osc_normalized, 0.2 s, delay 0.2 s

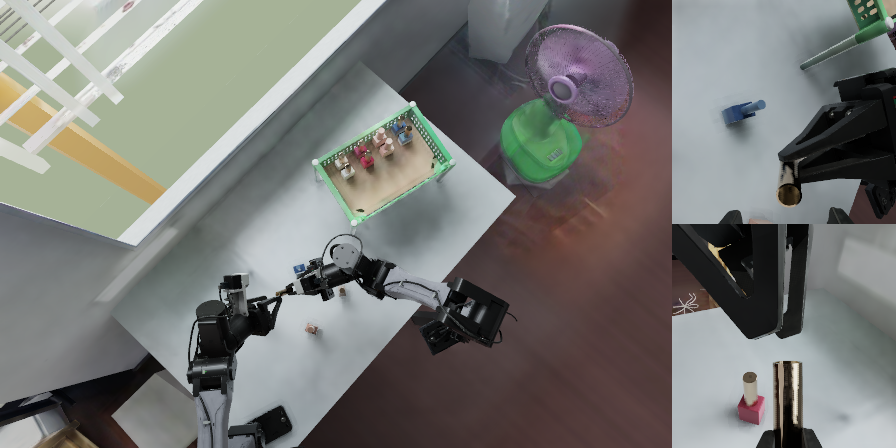R 281 43 152, 15 96 -24, 99 -13 8, 14. L 278 98 196, 26 -72 -65, -41 -69 60, 45. Camera 194 -35 1322, 15 -8 -99, -46 -89 0

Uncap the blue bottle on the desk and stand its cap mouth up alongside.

[0.000, 0.000, 0.000, 0.000, 0.000, 0.000, 1.00, 0.010, -0.053, -0.055, 0.016, 0.045, -0.033, 0.25]
